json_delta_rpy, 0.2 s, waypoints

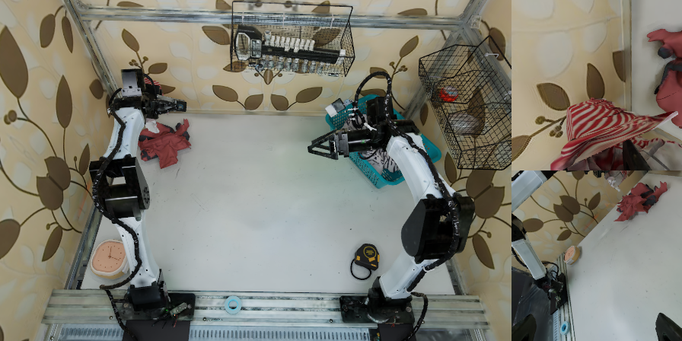R 367 -118 286, 8 95 -32, 70 -28 -66, 94. L 606 371 217, 78 -1 -63, -62 12 -78, 34. Camera -159 46 961, 55 -1 -84, 1 -100 1

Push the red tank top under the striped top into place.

{"right": {"rotation": {"roll": 0.0, "pitch": 0.0, "yaw": 0.1}}, "left": {"position": {"x": -6.1, "y": 8.5, "z": -5.3}, "rotation": {"roll": 0.4, "pitch": 0.4, "yaw": 0.4}, "grip": 0.00}}
